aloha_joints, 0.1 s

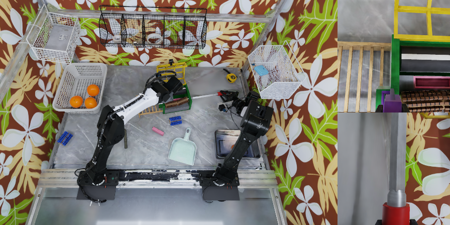R joints -26 125 63 32 -65 -112, 487 -371 71, 73 66 -20, 22 6 97, 24. L joints -45 125 115 -57 -29 -53, 414 -5 145, 58 9 -81, 19 -98 3, 14. Camera -161 -26 981, 49 -2 -87, 0 -100 2
[-0.791, 2.188, 2.007, -0.991, -0.501, -0.923, 0.15, -0.460, 2.190, 1.108, 0.551, -1.138, -1.959, 0.26]

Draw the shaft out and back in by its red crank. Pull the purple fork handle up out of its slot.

[-0.786, 2.205, 1.936, -0.950, -0.471, -0.923, 0.08, -0.472, 2.199, 1.121, 0.544, -1.144, -1.948, 0.19]
